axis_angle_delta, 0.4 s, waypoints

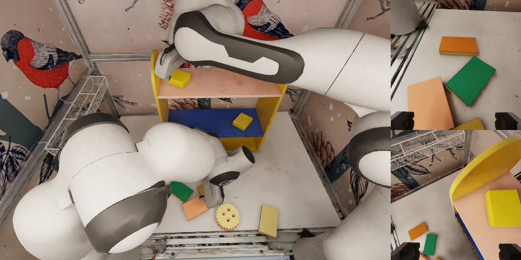R 465 137 543, 17 30 -94, 87 -50 0, 77. L 246 56 115, -5 57 -82, 100 9 0, 77. Camera -88 73 894, 64 0 -77, -1 -100 -1

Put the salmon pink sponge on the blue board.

right position: 0.0 0.0 0.0; gripper: 7.8
left position: -3.1 -0.4 -0.9; rotation: -0.22 -0.02 0.97 13.2; gripper: 7.8
